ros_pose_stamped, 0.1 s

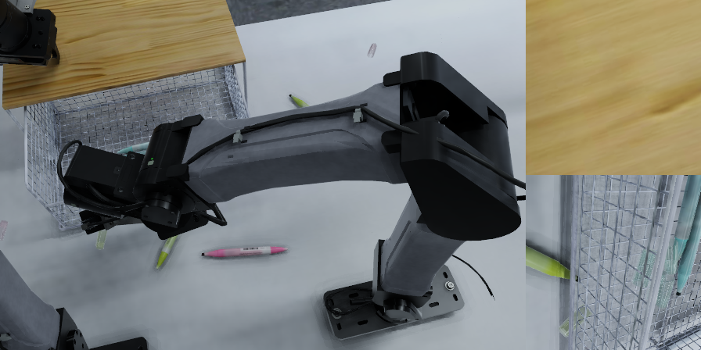R 206 48 127, 57 1 -82, 81 13 56, 3. L 433 202 199, 38 -11 -92, -30 -96 -1, 27. Camera -124 -4 703, 48 -11 -87, -23 -97 0
right_pose: {position: {x: 0.2065, y: 0.0480, z: 0.1266}, orientation: {x: 0.628, y: 0.719, z: 0.198, w: 0.222}}
right_gripper: {position: 0.0026}
left_pose: {position: {x: 0.4334, y: 0.2020, z: 0.1988}, orientation: {x: 0.968, y: -0.148, z: 0.199, w: 0.026}}
left_gripper: {position: 0.0267}

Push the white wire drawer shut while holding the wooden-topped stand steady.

right_pose: {position: {x: 0.2019, y: 0.0510, z: 0.1223}, orientation: {x: 0.631, y: 0.656, z: 0.289, w: 0.296}}
right_gripper: {position: 0.0030}
left_pose: {position: {x: 0.4318, y: 0.2030, z: 0.1819}, orientation: {x: 0.973, y: -0.143, z: 0.178, w: 0.028}}
left_gripper: {position: 0.0273}
